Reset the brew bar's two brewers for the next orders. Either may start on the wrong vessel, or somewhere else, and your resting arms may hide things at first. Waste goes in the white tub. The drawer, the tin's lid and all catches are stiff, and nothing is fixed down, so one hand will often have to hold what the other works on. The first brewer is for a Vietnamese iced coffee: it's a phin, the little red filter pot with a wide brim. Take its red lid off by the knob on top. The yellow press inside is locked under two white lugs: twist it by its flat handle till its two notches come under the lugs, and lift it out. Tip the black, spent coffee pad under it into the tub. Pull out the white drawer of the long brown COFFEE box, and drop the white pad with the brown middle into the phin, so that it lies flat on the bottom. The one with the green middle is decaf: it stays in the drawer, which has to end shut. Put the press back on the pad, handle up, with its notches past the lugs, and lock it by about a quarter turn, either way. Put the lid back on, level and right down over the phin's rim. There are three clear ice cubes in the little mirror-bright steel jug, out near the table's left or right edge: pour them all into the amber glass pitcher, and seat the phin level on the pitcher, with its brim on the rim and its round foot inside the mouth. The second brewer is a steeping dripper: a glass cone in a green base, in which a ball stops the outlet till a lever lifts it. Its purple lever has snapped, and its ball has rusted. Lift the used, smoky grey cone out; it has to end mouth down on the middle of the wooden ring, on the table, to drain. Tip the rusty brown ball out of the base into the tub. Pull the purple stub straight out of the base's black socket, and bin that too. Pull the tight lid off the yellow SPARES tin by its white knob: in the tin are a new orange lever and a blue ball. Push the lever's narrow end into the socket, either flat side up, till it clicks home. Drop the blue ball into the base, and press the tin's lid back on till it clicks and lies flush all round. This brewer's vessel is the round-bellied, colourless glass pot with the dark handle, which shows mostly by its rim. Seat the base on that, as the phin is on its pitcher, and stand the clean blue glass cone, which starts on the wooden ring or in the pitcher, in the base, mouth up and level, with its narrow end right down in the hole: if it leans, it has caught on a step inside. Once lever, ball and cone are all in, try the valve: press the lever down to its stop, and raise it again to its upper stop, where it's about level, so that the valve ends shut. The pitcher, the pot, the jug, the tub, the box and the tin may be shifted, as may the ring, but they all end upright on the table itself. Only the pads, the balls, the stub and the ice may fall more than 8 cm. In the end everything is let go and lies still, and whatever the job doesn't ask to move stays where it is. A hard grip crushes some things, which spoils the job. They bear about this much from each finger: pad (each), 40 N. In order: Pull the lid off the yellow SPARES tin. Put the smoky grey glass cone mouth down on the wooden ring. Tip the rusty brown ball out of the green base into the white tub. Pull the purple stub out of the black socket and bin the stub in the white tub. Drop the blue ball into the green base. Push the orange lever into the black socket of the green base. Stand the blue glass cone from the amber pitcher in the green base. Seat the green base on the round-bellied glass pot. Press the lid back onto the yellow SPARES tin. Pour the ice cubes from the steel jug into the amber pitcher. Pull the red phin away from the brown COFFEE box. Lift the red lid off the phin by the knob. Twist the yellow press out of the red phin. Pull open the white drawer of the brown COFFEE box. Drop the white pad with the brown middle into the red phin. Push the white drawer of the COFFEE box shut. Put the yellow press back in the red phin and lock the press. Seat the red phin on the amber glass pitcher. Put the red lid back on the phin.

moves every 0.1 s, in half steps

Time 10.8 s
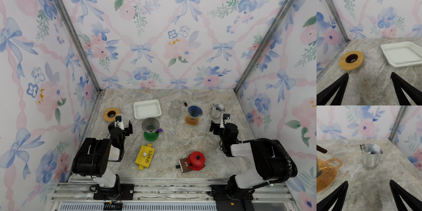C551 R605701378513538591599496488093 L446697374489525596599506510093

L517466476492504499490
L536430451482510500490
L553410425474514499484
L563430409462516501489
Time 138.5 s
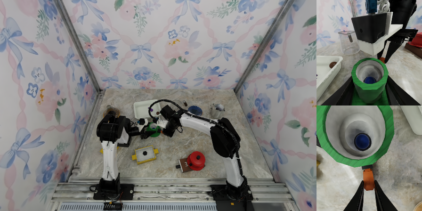C551 R517714363477596513542497591023 L498708370596508526526500403058

R473492512509486509490
R477494509509488509490
R481496509509490509490
R485498508507492509490
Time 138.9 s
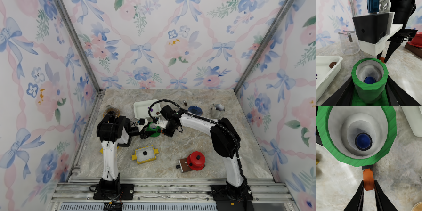C551 R517714363477596513540497592023 L498708370596508526526500403058

R489498506507492509490
R489498506507494509490
R489498506507494507490
R488496504507496507490
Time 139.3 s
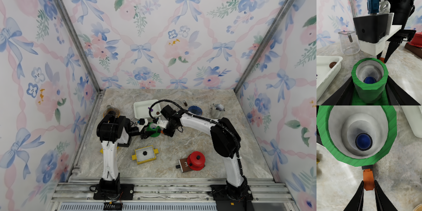C551 R517714363476596513539497592023 L498708370596508526526500403058

R488496504507496505490
R488496504507496505490
R488496504507496505490
R488496504507496505490
R488496504507496505490
R488496504504496503490
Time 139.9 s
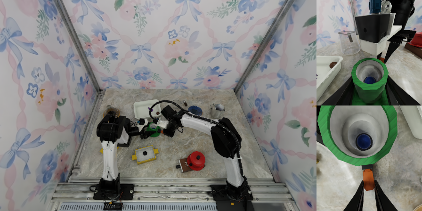C551 R517714364475596514538496592023 L498708370596508526526500403058

R490496503
R490494503
R490496503
R492496503
R492496503
R492496503
R492496503
R492496503
R492496503
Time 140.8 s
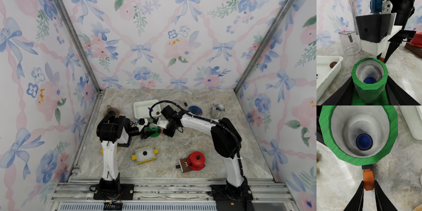C551 R517714364474595515537496593023 L498708370596508526526500404058

R492496503
R494496501
hold
R506498499
R512496498
R510494501500498500490
R510494501500494500490
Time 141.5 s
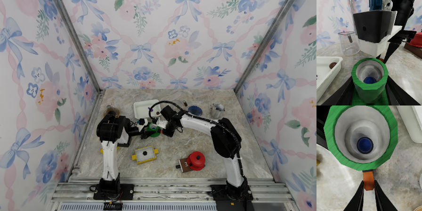C551 R516714364473595516536495593023 L498708369596508526526501403058

R506492503500488500490
R503490506498484500490
R497488506498484500490
R495486507498484500490
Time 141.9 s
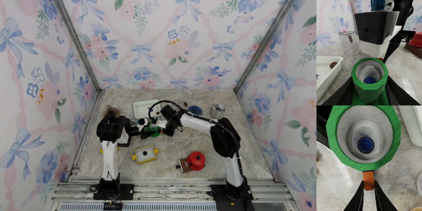C551 R516714365474595515531494595023 L498708370596508526526501404058

R492486503496490503490
R492486501499494504490
R490486499499500504490
R490486497499506506490
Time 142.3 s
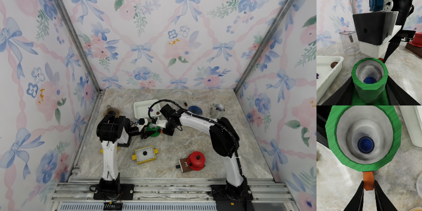C551 R516714365475596514530494595023 L498708370596508527527501404058

R489486495499510506490
R487486496499516506490
R487486496501518506490
R487486496501520506490
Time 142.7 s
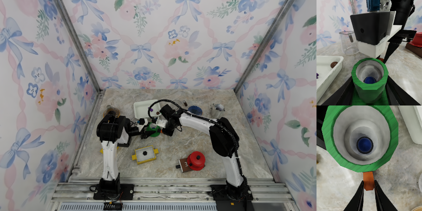C551 R516714365475596514535496593023 L498708370596508527527501404058

R485486496503520506490
R485486496503522506490
R485486496505522505490
R486486498505520505490
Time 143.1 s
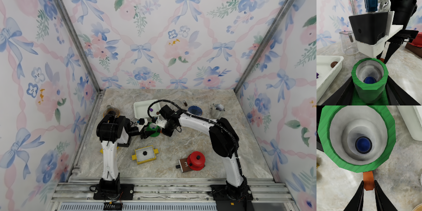C551 R515714364477596515541496591023 L498708370596508527527501404058

R486486498505516505490
R488486500505512507490
R488488504503506508490
R488488504503500508490
R489488506503494508490
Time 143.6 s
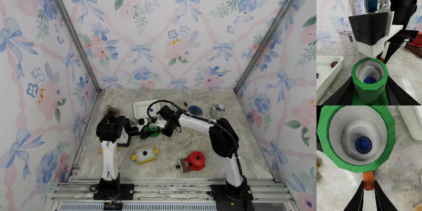C551 R515714364477596515541496591023 L498708370596508526526501404058

R489488506505490507490
R489488506503490508490
R489488506503492508490
R494490503503494508490
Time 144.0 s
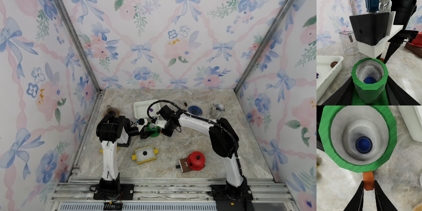C551 R515714364477596515539495592023 L498708370596508526526501404058

R498494502503494508490
R502496502503496508490
R506500499503496508490
R506498499503498506490
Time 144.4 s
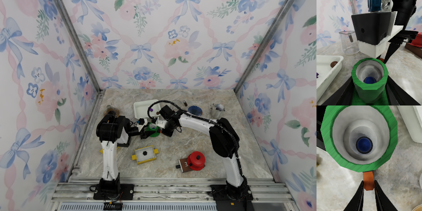C551 R515714364476596516537494593023 L498708370596508526526500404058

R506498497
R506498497
R506498497
R506498497
R506498497
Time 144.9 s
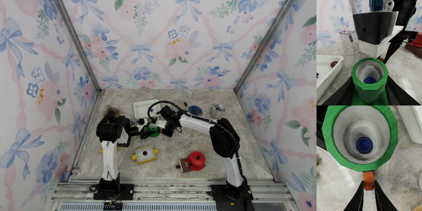C551 R515714364475595516537494593023 L498708370596508526526500404058

R506498497
R506498497
R506496497
R506496497
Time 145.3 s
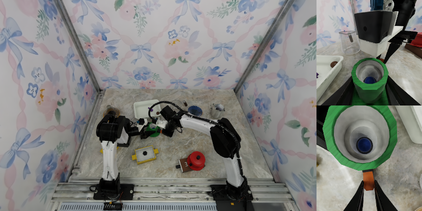C551 R515714364473595516537495593023 L498708370596508526526500404058

R506496497
R506496497
R506496497
R504498497498500500514 L502500500500500500522
R504498497498500500514 L500498500500500500522
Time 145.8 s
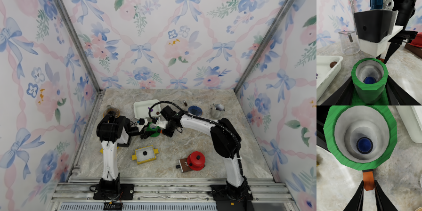C551 R514714364471594516537496593029 L499709369596509525525499403068

R504498499498500500513 L500500500500500500521
R516508498499502492500 L489494509506496499500
R524520497496502486500 L483492512508494499500
R524522497496502486500 L483490512508494499500
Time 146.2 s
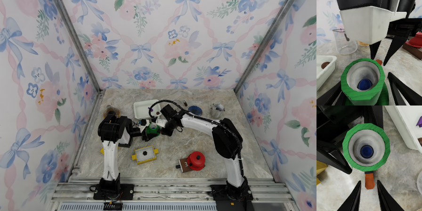C551 R513711364467593516536496593035 L500710368597509523524498403079

R522522497496502486500 L485488512508496499500
R518500500498502488500 L474478503506498499500
R514478500499502492500 L465470494
R508456503 L456460488
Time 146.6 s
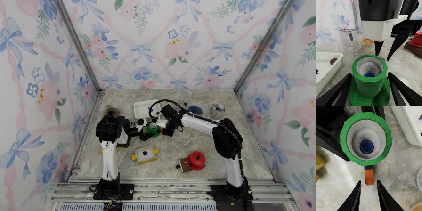C551 R515710363472595515536496593035 L495709369596509528528498404079

R504442503 L456448484506504499500
R523430507503498494500 L474458483506508499500
R543422508509494491500 L492474483502508500500
R558420509511492489500 L504490483500510500500
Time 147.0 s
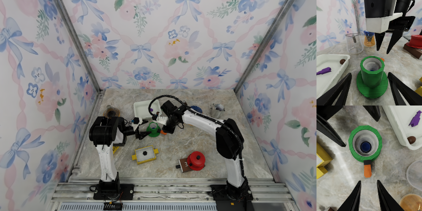C551 R517702364474595516534494594035 L490704369595509529529500404079

R569418515512490486500 L506492485500508500500
R571420519514488486500 L506488487502508500500
R569430517512488484500 L505486489502508498500
R576440514514486482500 L505486491502506498500
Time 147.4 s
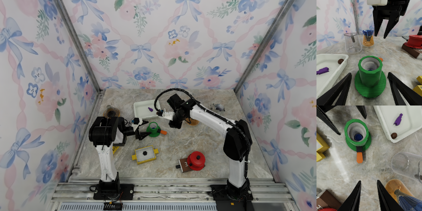C551 R527692367479596520529486595035 L490704368596509527527500404079

R581442518516484482500 L503490494
R581448516516484482500 L503494496
R585454519516484480500 L502496498
R589464519515482478500
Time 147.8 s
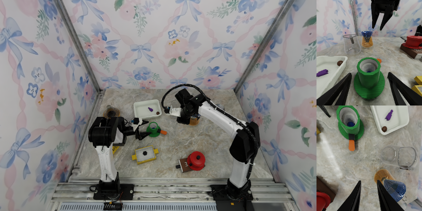C551 R538684371484595526521477595035 L491703367596508526526500403079

R587472517515482478500
R591488516515482478500
R591498516515482476500
R583506519515482478500
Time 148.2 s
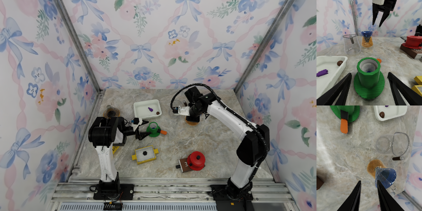C551 R552681373491595531511470595035 L491703367596508526526500403079

R553502521514486484500
R541506521515486488500
R535506520513488490500
R536510515511490492500
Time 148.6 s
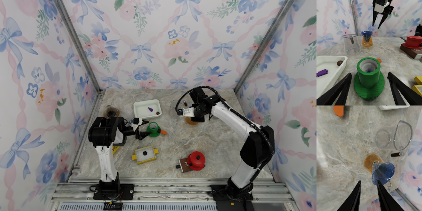C551 R558683375494594534502466594035 L491703367596508526526500403079

R537506519511494492500
R530504516511496494500
R524504515511496494500
R522504513509496495500
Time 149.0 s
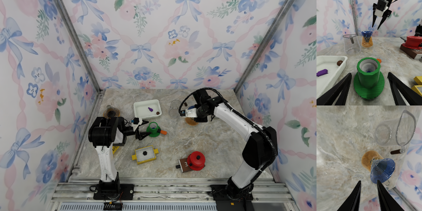C551 R562685376496593537498463593035 L491703367596508526526500403079

R522502513509496495500
R522502513509498495500
R522502511508498497500
R515500508508500497500
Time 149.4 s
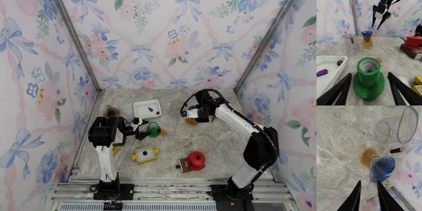C551 R565686377497592539495461592035 L491703367596508526526500403079

R511498507506500499500
R507498505
R505496505
R507498505
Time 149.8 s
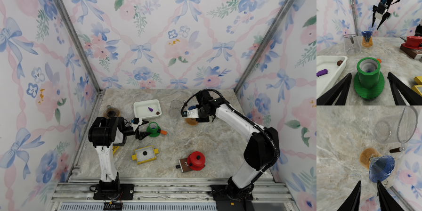C551 R565686377497592539495461592035 L491703367596508526526500403079

R506498503
R506498503
R504498501
hold
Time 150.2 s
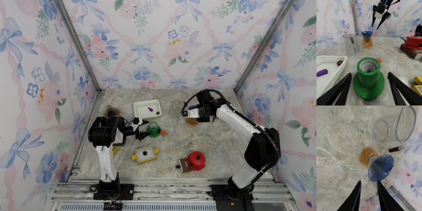C551 R566685378497591541495459591035 L491703367596508526526500403079

hold
hold
hold
R499516506
R496528513
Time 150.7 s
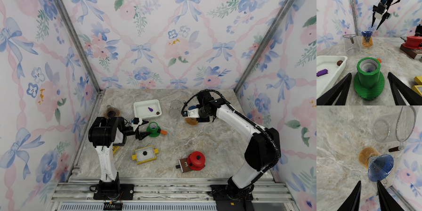C551 R566686378497591541495459591035 L491703367596508526526500403079

R496530513
R496534515
R496538517
R496542515
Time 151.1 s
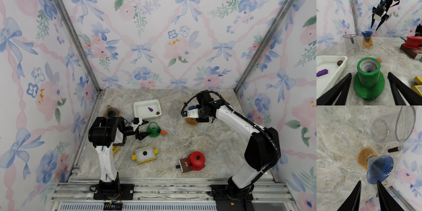C551 R566687379496590543496457590035 L491703367596508526526500403079

R496542513
R495542511496500497500
R497540510
R498542512
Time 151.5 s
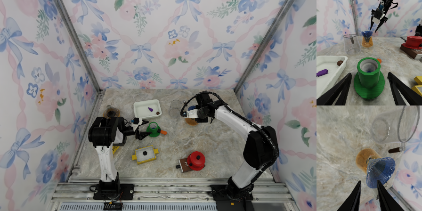C551 R565690381497590544496456590035 L491703367596508526526500403079

R497540510494500497500
R497536508494500497500
R499532504494500499500
R499526504
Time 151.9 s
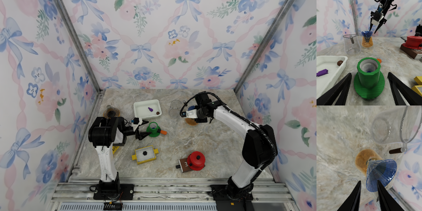C551 R565691382497590544496456590035 L491703367596508526526500403079

R498526502494500499500
R498526502494500499500
R498522500494500499500
R498514500
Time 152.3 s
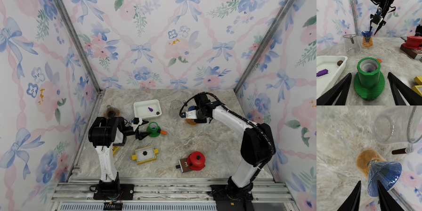C551 R565694382498591541496459591035 L491703367596508526526500403079

R498504500
R498498500500498500465
R498498500500500500465
R498498500500500500485
